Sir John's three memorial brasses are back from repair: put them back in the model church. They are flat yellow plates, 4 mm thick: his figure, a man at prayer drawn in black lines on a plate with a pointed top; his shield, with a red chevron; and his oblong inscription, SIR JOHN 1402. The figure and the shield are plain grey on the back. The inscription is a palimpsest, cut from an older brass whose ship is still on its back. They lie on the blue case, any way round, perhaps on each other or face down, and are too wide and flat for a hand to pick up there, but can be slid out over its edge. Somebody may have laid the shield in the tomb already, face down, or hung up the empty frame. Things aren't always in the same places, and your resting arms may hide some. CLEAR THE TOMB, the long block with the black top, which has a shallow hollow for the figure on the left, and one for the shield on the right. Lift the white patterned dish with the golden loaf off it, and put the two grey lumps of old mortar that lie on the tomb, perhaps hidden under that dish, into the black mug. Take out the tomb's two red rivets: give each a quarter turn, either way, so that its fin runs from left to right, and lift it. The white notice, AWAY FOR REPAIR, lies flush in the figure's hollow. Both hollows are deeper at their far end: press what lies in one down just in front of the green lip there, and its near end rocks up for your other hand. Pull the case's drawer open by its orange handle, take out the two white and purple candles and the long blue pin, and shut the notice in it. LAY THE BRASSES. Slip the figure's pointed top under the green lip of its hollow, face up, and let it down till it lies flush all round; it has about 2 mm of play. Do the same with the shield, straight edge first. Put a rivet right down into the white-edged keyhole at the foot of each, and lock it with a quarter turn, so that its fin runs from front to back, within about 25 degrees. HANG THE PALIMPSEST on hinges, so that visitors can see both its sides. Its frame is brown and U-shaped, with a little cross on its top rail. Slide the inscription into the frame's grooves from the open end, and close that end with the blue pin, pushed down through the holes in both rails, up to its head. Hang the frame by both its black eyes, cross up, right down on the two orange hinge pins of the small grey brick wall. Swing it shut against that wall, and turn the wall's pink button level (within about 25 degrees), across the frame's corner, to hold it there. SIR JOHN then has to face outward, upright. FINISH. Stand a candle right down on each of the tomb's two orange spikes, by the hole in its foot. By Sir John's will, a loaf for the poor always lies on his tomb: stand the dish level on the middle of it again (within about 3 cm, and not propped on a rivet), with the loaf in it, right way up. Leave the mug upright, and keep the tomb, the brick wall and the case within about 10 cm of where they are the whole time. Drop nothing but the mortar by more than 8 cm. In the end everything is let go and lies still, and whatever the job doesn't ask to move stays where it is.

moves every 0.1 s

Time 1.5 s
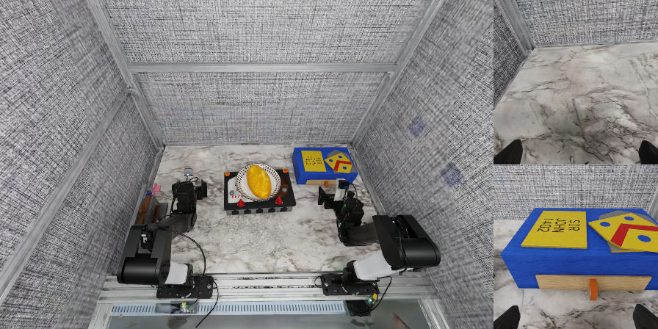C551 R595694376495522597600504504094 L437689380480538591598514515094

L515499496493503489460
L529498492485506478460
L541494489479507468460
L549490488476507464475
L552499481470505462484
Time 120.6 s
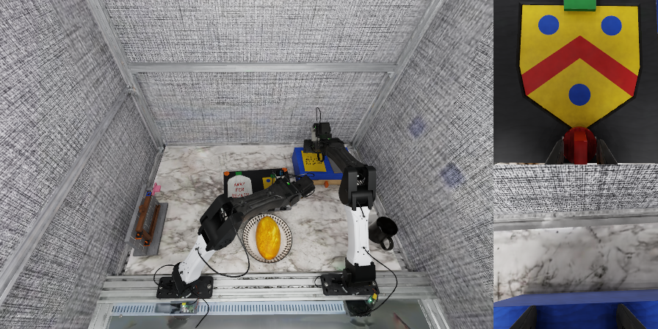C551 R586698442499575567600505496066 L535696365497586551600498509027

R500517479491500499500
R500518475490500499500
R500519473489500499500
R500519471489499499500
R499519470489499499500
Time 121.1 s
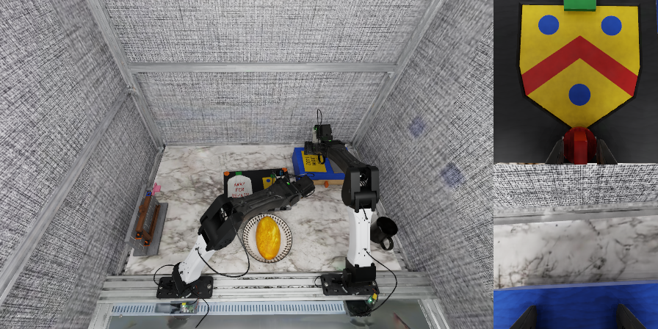C551 R586698438499575566600505496066 L535696365497586551600498509027

R499520469490499499500
R498520468490499498500
R498520473490499498500
R497521474489499498500
R498522475490499498500
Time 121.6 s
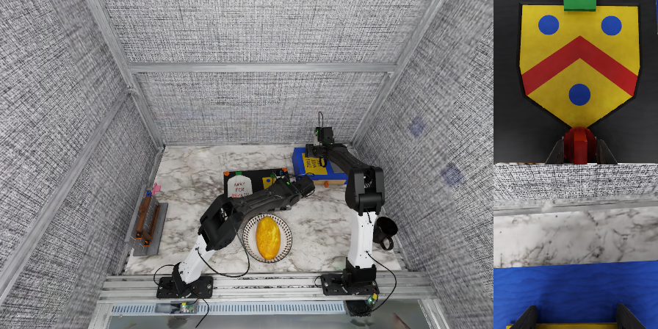C551 R587698433499575567600506496066 L535696365497586551600498509027

R498522473489499498500
R498522472489499498500
R498522473489499498500
R498523472489499499500
R498523474488499498500
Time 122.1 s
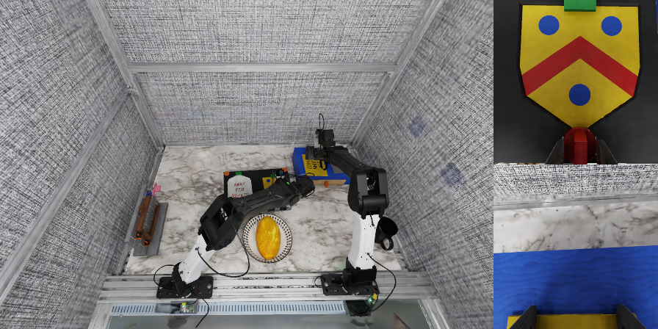C551 R586698430499574567600506496066 L535696365497586551600498509027

R498523478489499498500
R498523481489499498500
R498523481489499498500
R498523481489499499500
R498523481489499499500
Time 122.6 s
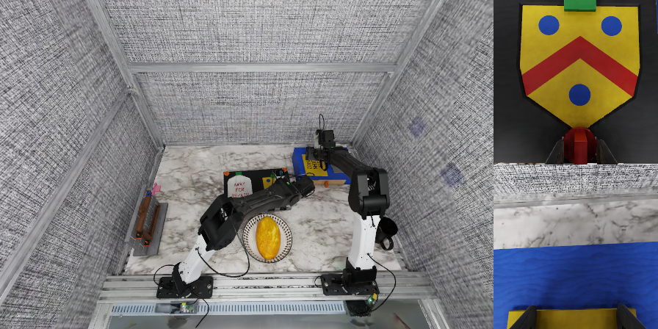C551 R586698429499574567600505496066 L535696365497586551600498509027

R498523481489499499500
R498521483490499499500
R499521484490499499500
R499521485490499499500
R499521485490499499500
R499521485490499499500
R499514488492499499500
R499507492494500499500
R500500495496500500500
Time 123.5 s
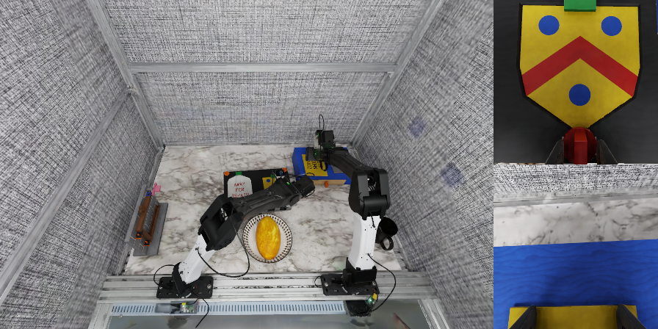C551 R586698428499575567600505496066 L535696365497586551600498509027

R500493498498500500500
R499489504496499500500
R499485511493499500500
R498485517493499500500
R499488518495499500500
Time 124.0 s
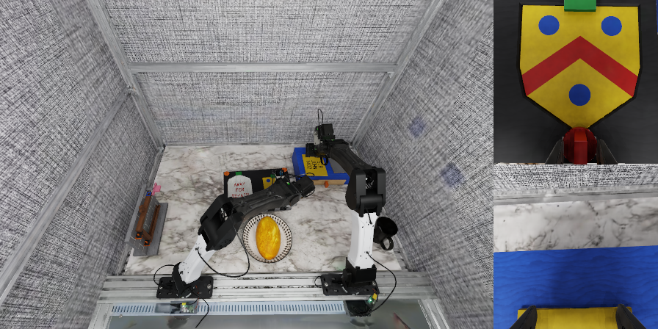C551 R586694430500580560600504496066 L535696365497586551600498509027

R499494512494499500500
R499496510494499501500
R499494513495499501500
R499493512496499501500
R500494510
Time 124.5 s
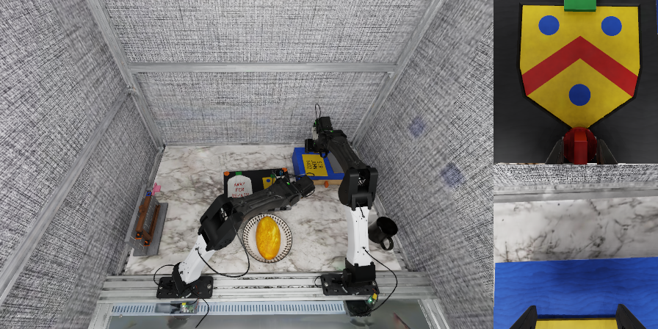C551 R585693433500585553600503496066 L535696365497586551600498509027

R501496506
R501497505
R500495508503500502500
R500493511505500502500
R500492513505500502500
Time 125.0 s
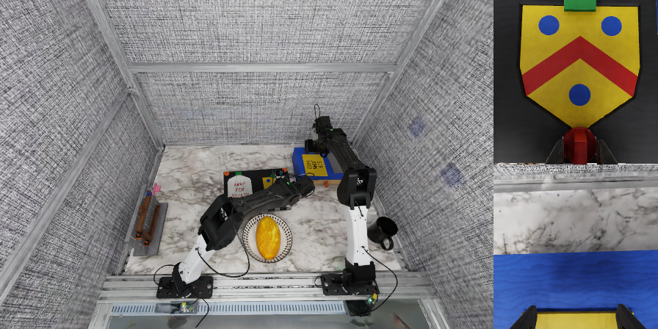C551 R585694432500587549600502497066 L535696365497586551600498509027

R501492512505500501500
R500494510504500501500
R500497505
R500498504
R500498503
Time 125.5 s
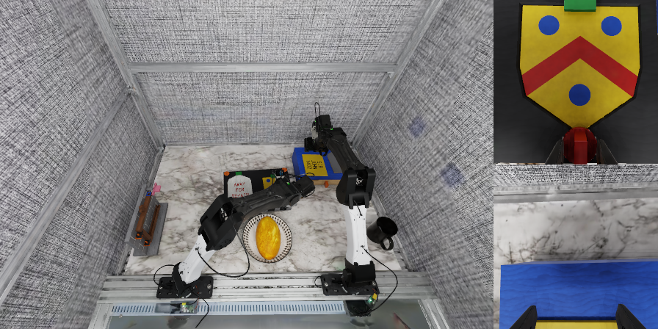C551 R584693434498586552600504497066 L535696365497586551600498509027

R500499502
hold
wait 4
R501504499
R501507498
R501511498
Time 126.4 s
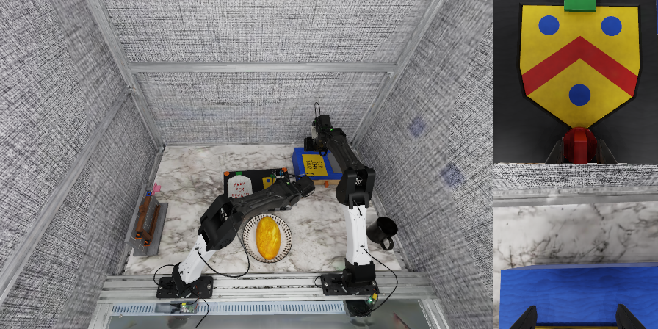C551 R584694435498585552600504497066 L535696365497586551600498509027

R501513496
R501506498
R500501499
R500497499
R500498498
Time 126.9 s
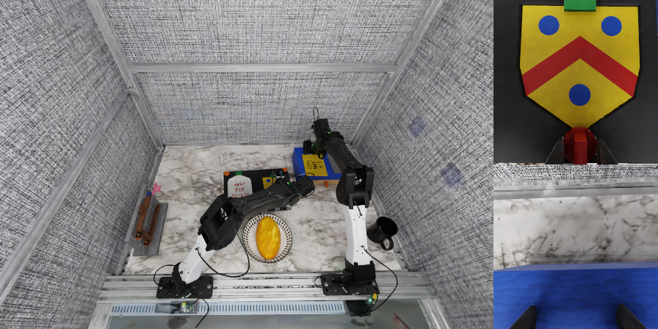C551 R584699435498585552600504497066 L535696365497586551600498509027

R501500497
R501501495
R501503494
R501504493
R501506492
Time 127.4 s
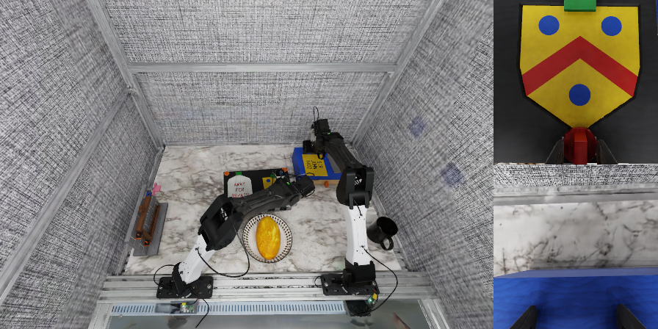C551 R584699437498584554600504497066 L535696365497586551600498509027

R501508491
R502509488496500499500
R502511486495500499500
R502512483494500499500
R502514480493500499500
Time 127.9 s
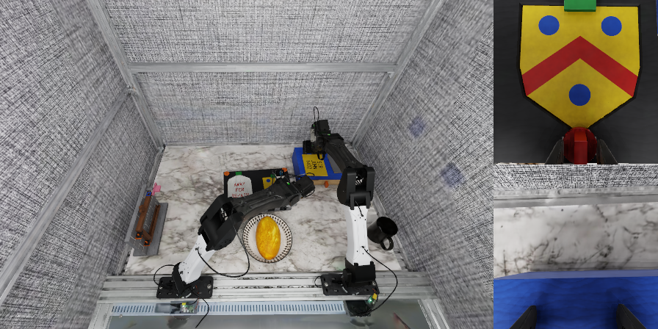C551 R584699437498583556600505498066 L535696365497586551600498509027

R502515475491500499500
R502517471489500499500
R503517467488500499500
R503517464487500499500
R503517464487500498500
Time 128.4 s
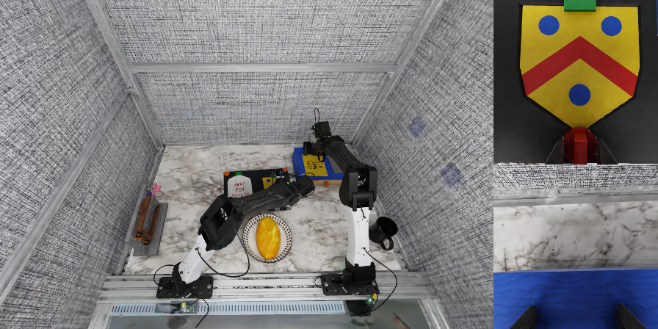C551 R584699435497582557600505497066 L535696365497586551600498509027

R502517464487500498500
R503517465487500498500
R504517464487500498500
R504517464488500498500
R504517467488500498500
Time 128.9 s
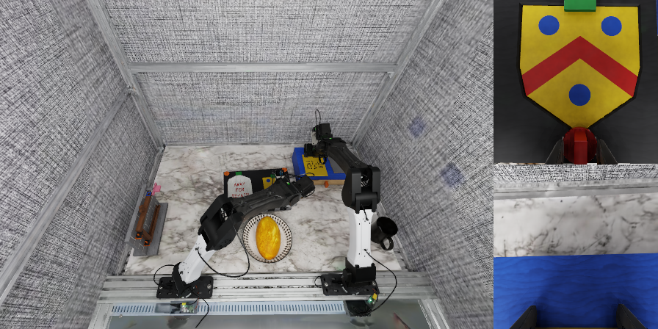C551 R585699432497582557600505497066 L535696365497586551600498509027

R504517470488500498500
R504518473488500498500
R503518473488500498500
R503518473487500498500
R504518473487500498500
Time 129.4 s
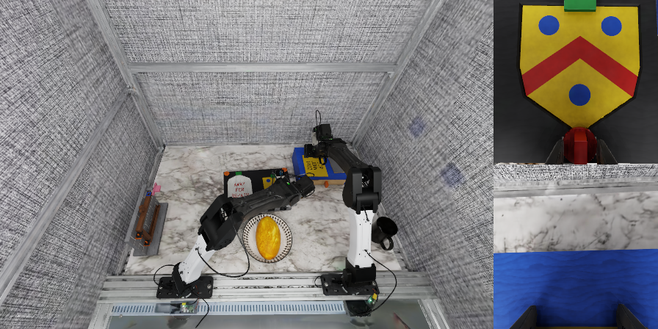C551 R585699431497582557600505497066 L535696365497586551600498509027

R504517474487500498500
R503517475488500499500
R502517476488500499500
R502517477489500499500
R501517479489500499500
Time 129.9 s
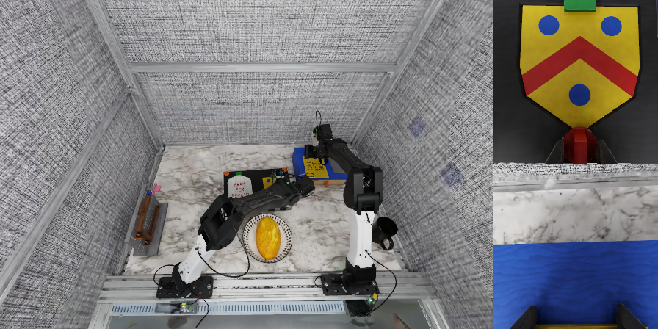C551 R585698429497583556600505497066 L535696365497586551600498509027

R502517481490500499500
R502517483490500499500
R502517483490500499500
R501517480490500499500
R502517477490500499500
R502517477490500499500
R502518480491500499500
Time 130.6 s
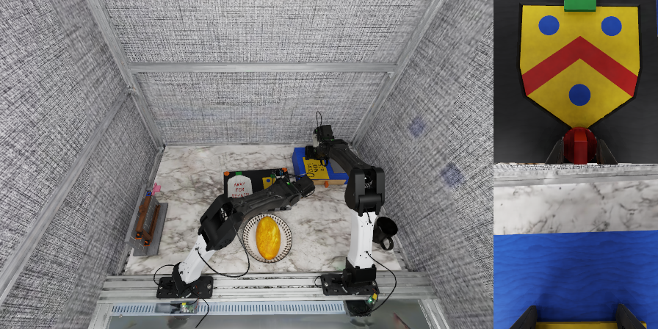C551 R585698427497583555600505497066 L535696365497586551600498509027

R501518484491500499500
R502518485491500499500
R502518485491500499500
R502518485491500499500
R502518485491500499500
R502518485491500499500
R502518485491500499500
R501511492493500499500 L500489494
R501505499495500499500 L500478488
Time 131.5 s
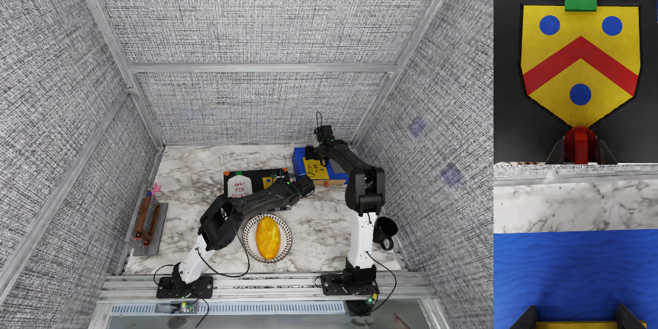C551 R585698426497584554600505497066 L535695364497586550600498509027

R501496504496500499500 L499467483
R500487512499500499500 L499460480
R500470512 L497469484
R500451511503500500500 L495481490
R503439508513507511490 L477490496505505504500
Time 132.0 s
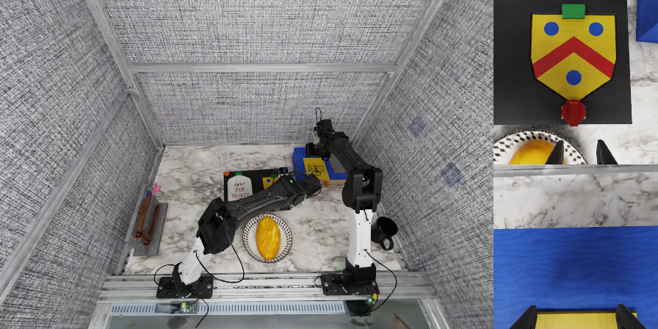C551 R585693426498588548600504497064 L536685359499586551600497508027

R505438504521513521490 L463492499511511506500
R507446496525518531490 L449488502519516509500
R509434504533521536495 L449479510525519508500
R507425512539522540500 L448478517530519512500
R504423514542520542500 L445481519533518517500
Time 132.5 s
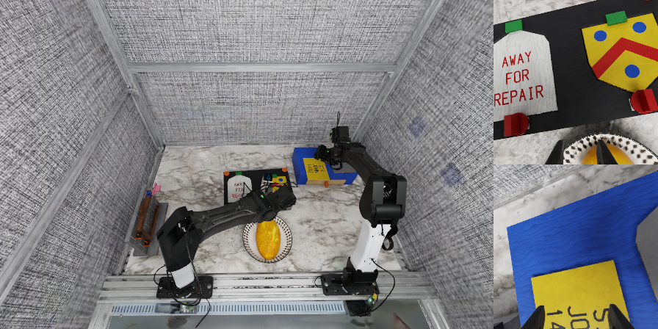C551 R589688414484579559590536476053 L514683355498574567599513489027

R503429508541517544500 L442484519533514523500
R504432502541515545500 L440484518532511526500
R504436492539511546500 L439482519530506529500
R504435484539509547500 L437482517528502532500
R502439475537505545500 L435482515524497534500
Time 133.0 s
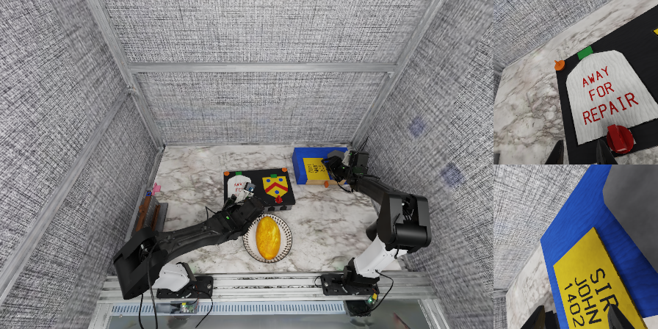C551 R593689401468551579550581468053 L487681357485546587585552487027

R501443467535503542500 L434483512521493535500
R498451463531500535500 L433484511517489535500
R496458461527499530500 L432485509514487535500
R494468466524498523500 L432486507510484534500
R494477471520499517500 L432486506507483533500
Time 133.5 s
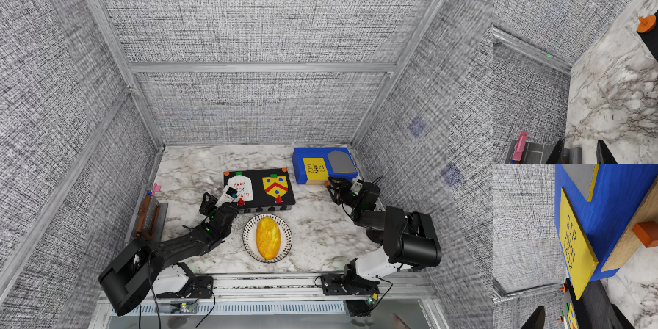C551 R592695380458528586508596472053 L459682359456521587551586505027

R493483491519498510500 L433485505503482531500
R493489509519499505500 L433488505500481530500
R492494526519499501500 L433490504497481527500
R491495532519499499500 L434491503495482525500
R495479530521500497500 L435492502493483521500
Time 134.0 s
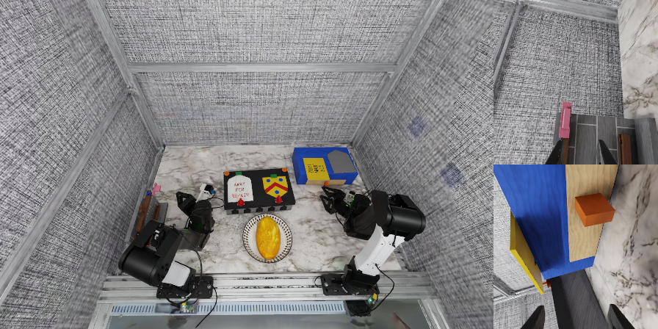C551 R588709379455527585498595469053 L428683359426507567514599505027

R502464527522501497500 L438494503491485519500
R505455521522502496500 L462494504494493512500
R505459517519502497500 L485492506499500507500
R504464515517501497500 L502489508503506503500
R503465514516501498500 L505491508504506501500
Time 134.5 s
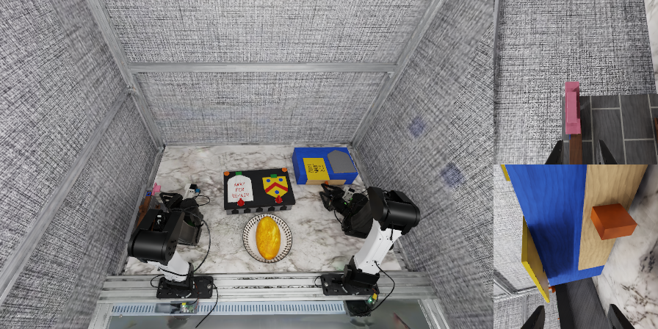C551 R588706382456520588499597477053 L413684358416504555501600495027

R502469513514500498500 L505494508504506501500
R501475508511500498500 L505495507504505500500
R500482505508500499500 L504496506504504500500
R500488502506500499500 L502498504502503500500
R500492501504500499500 L501500502
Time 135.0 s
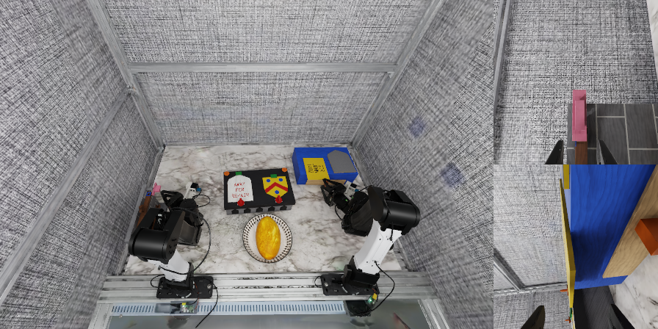C551 R589700385456512589500599487053 L415682360419501558500600499027

R500496500
hold
L500502499
L499502499
L499502499
L499502499
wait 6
L494500504500500500496
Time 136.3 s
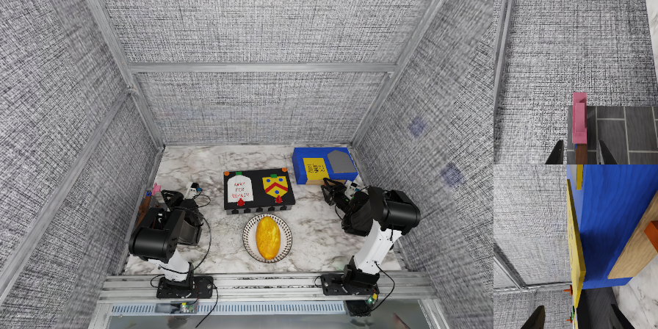C551 R589699385457510589501599489053 L415682360419501559500600499027

L489500509
L489499509
L490497511
L493497512
L492499512
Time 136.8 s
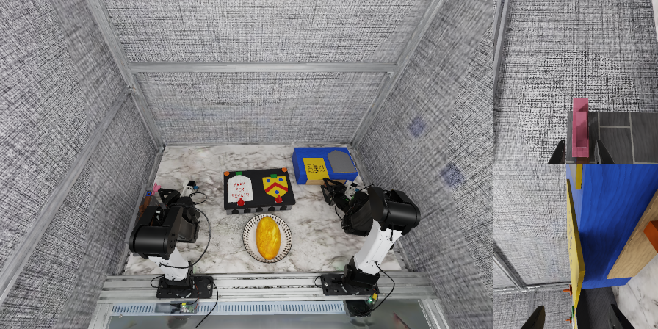C551 R589699385456511589501599489053 L411682363419501558500600499024

L494500510
L494501508499501500493
L494500508499501500493
L493500509
L492500509
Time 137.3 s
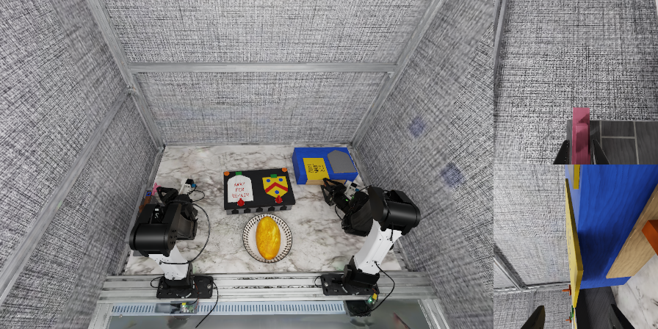C551 R589699385456511589501599488053 L408682365419501558500600499018

L495500507
L497501505
L499500504
L499500503
L499500503
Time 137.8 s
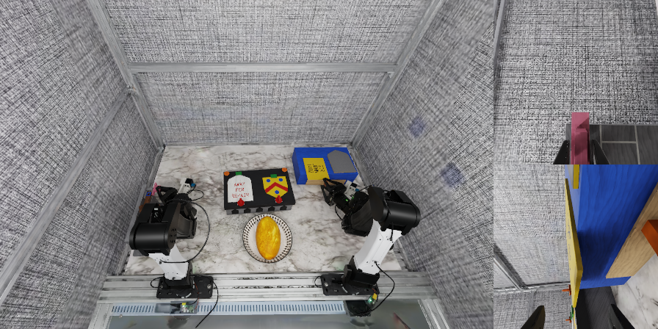C551 R589699385456511589501599488053 L408682366419501559500600499018

L498500503
L498500502
hold
hold
hold
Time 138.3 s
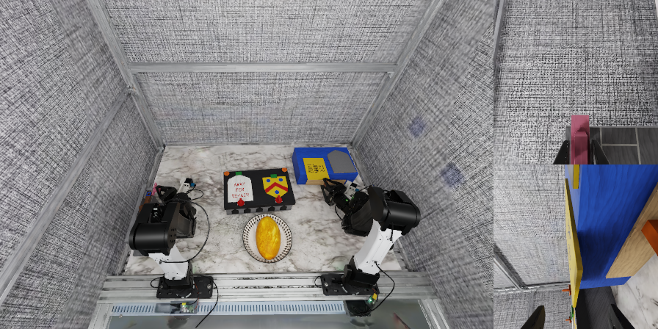C551 R589699385456511589501599488053 L407682366419501559500600498018

hold
hold
L500500500500500500492
L501500500499500500492
L501508499489500500495
L501516498479500499500
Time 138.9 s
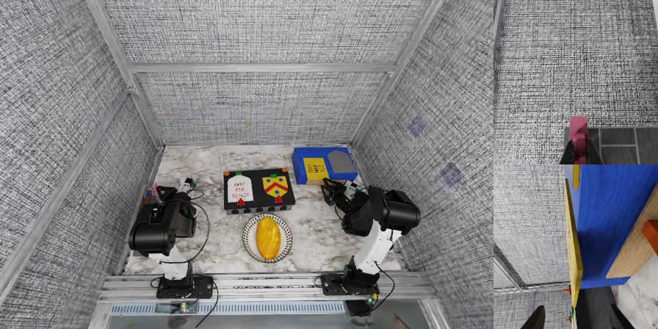C551 R589699385456511589501599488053 L407683367419503559500600495011

L501515497475500499500
L501515495474500499500
L501515494475500499500
L501514493475500499500
L501514492474500499500
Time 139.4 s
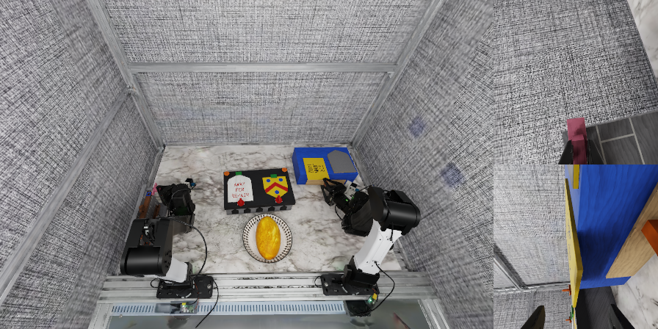C551 R589699385456511589501599488053 L407683367420518557504597475013

L501513492473500500500
L500500500500500500507
L500500500500500500500
hold
hold
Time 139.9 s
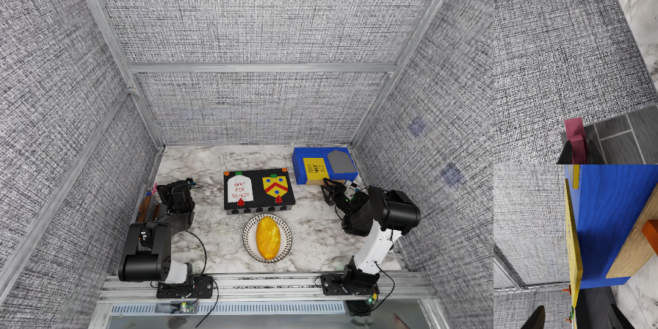C551 R589699385456511589501599488053 L407684367420522555505595471014

hold
L504499498501501502530
L506499498503501504530
L507499498504501504519
L504499497504500503500
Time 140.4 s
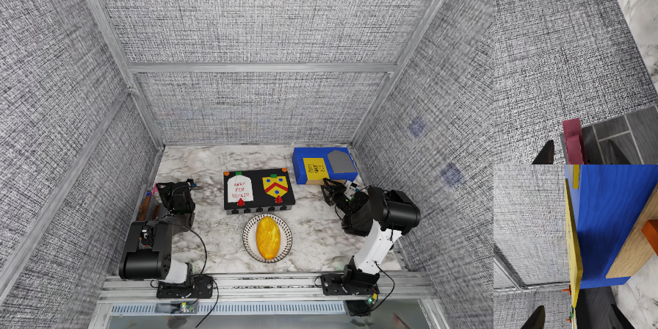C551 R589699385456511589501599488053 L408684367420520557503596471043

L503496497503499502500
L502495497495499501500
L503497496486499501500
L503496497480499500500
L504496496476499500500
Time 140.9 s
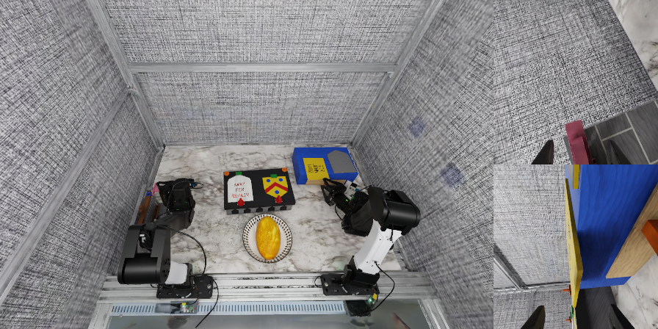C551 R589699385456511589501599488053 L408683368421526555503592460043

L503502494473499500500
L503508490470499500500
L502509488469498500500
L502508489469498500500
L502509489468499500500
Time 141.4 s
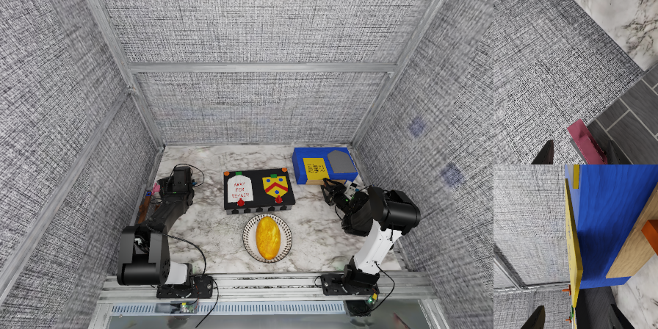C551 R589699385456511589501599488053 L408683368421544543505574433043

L502509489468499500500
L502507488469499500500
L502507488469499500500
L502506488470499500500
L502505488470500499500
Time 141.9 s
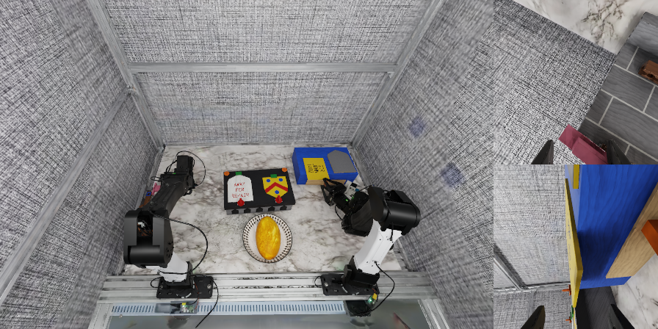C551 R589699385456511589501599488053 L408685367422558524507545411043

L502504488470500499500
L502503488469500499500
L502503488469500500500
L502502488469500500500
L501500488470500500500
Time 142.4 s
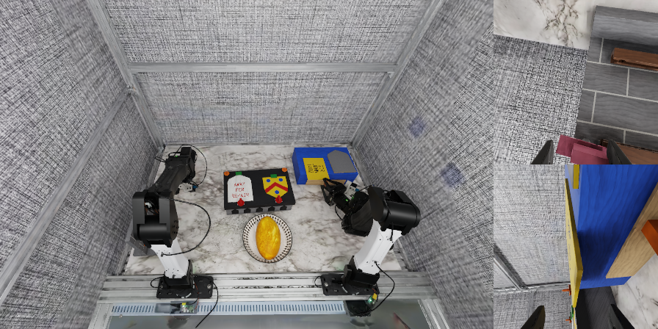C551 R589699385456511589501599488053 L409686365424565502507512401044

L501499488471500500500
L498498488478500501500
L494498489485501501500
L493497490490501501500
L494498491492501501500
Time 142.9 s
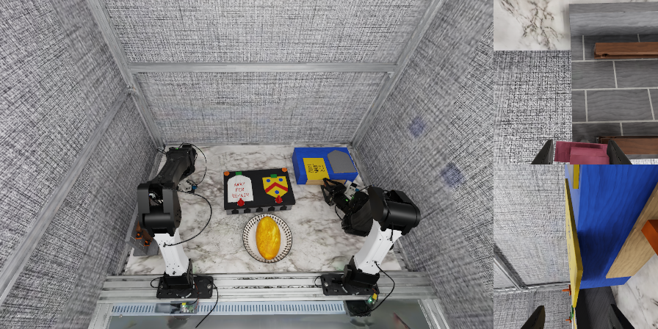C551 R589699385456511589501599488053 L408686364425566491508495400044

L497498492493501501500
L499498493493501502500
L499498493494501502500
L499499493494501502500
L499500494494501501500
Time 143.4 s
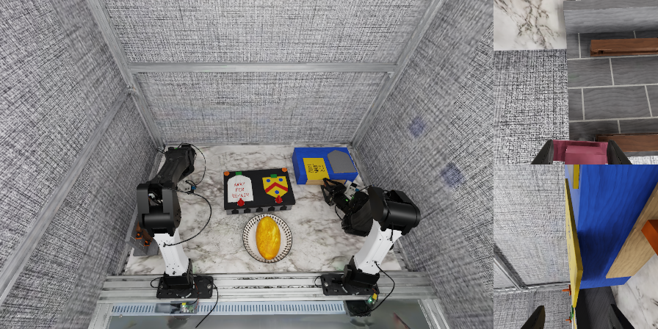C551 R589699385456511589501599488053 L408686363425566489508492401044

L499500495495501501500
L499500497497501502500
hold
hold
hold
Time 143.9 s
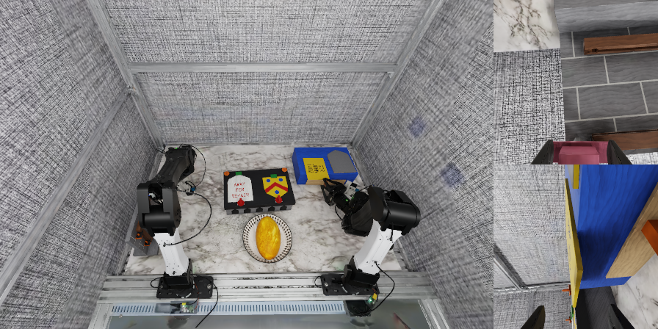C551 R589699385456511589501599488053 L407686362425565488507489401044

hold
hold
hold
hold
L500500500498499500495
L500498501497499500495
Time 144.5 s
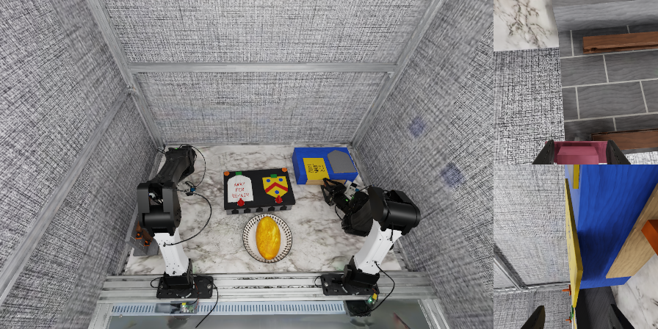C551 R589699385456511589501599488053 L407686362424564487507488401041

L500497501497499500491
L500496501499499500491
L500496500500499500491
L500496501501499500491
L500496501501499500491
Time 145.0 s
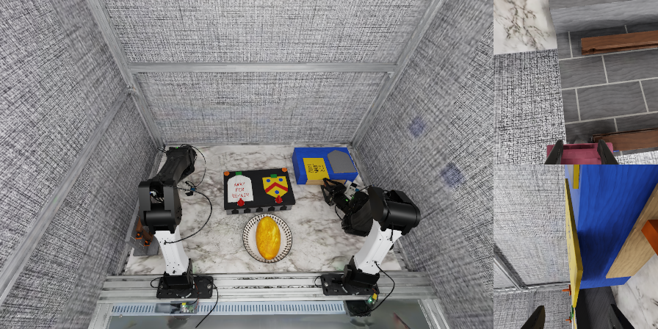C551 R589699385456511589501599488053 L407686362424564485507485401028

L500496500501499500491
L500496500501500500495
L500496500501500500495
L500496500501500500495
L500496500501500500506
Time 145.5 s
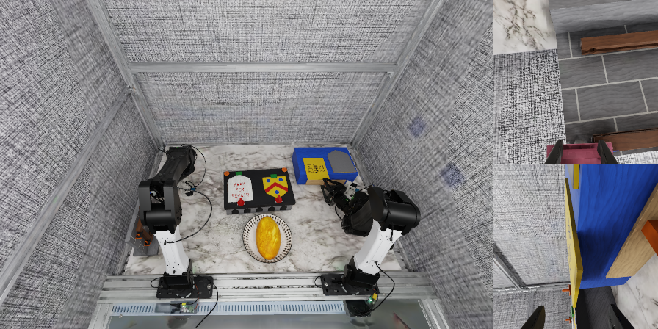C551 R589699385456511589501599488053 L407686362424564485507485401028

L500496500
L500496500
L500496500
L500496500
L499496500
L499496500
L499496500
L499496500
L499497503508500501500
L499497506515500502500
